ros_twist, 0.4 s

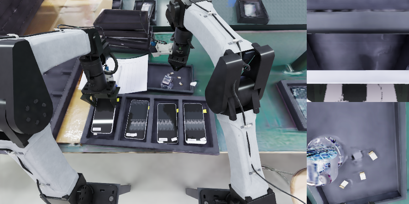R 471 -64 91, 6 2 -100, 96 -26 6, 24. L 300 209 65, -31 0 -95, 0 -100 0, 76. Camera 50 2 551, 48 4 -88, 4 -100 -3

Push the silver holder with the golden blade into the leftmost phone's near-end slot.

right_twist: {linear: {x: 0.010, y: -0.008, z: -0.029}, angular: {x: -0.01, y: -0.01, z: 0.25}}
right_gripper: {position: 0.024}
left_twist: {linear: {x: 0.000, y: 0.001, z: 0.000}, angular: {x: 0.00, y: -0.01, z: -0.01}}
left_gripper: {position: 0.060}
